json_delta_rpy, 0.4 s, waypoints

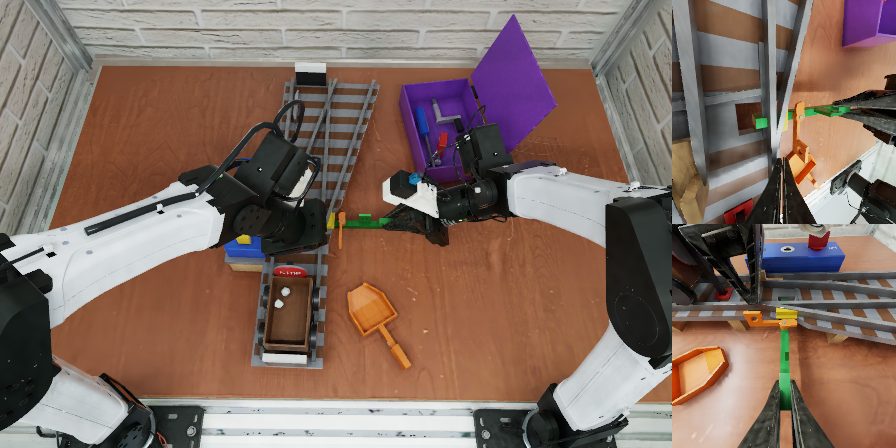R 321 -85 59, 1 82 -57, 100 -2 -1, 10. L 279 32 81, 15 -48 -86, -1 -87 48, 0. Camera -6 6 716, 44 0 -90, 1 -100 0

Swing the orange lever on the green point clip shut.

{"right": {"position": {"x": 0.1, "y": -2.0, "z": 3.7}, "rotation": {"roll": 0.8, "pitch": 0.4, "yaw": -1.1}, "grip": 0.00}, "left": {"position": {"x": 0.3, "y": -40.0, "z": -10.0}, "rotation": {"roll": -2.0, "pitch": -1.5, "yaw": 0.4}}}
